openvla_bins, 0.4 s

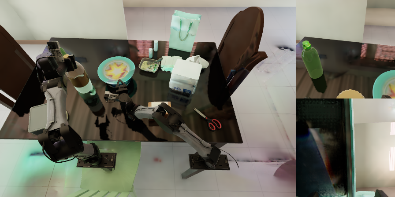R -180 -93 1022, -27 -82 50, 0 -52 -85, 61. L -420 -210 801, -14 -67 72, 99 -13 7, 72. Camera 923, -1 -52 -85

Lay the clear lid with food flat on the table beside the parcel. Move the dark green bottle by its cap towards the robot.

129 128 128 127 128 127 167 128 128 128 128 128 128 197
